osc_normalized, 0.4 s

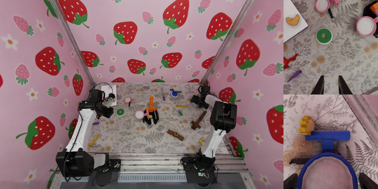R 467 -445 36, 41 -22 -88, -53 -85 -4, 95. L 287 276 203, 39 -23 -89, -45 -89 3, 24. Camera -118 62 886, 63 0 -78, -1 -100 -1

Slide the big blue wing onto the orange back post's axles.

[-0.001, -0.003, -0.005, 0.000, 0.000, 0.000, -0.12, 0.000, 0.000, 0.000, 0.000, 0.000, 0.000, 0.51]
